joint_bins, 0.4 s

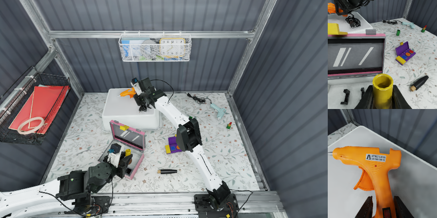R joints 35 147 146 -38 -4 -3, 542 94 176, 60 52 -61, 64 -77 -2, 29. L joints -72 36 25 -19 -37 -21, 164 106 184, 78 -50 -39, -52 -85 6, 23. Camera -133 -60 867, 64 0 -77, -2 -100 -1

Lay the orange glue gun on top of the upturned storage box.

128 131 132 126 129 129 0 128 128 128 128 128 128 0
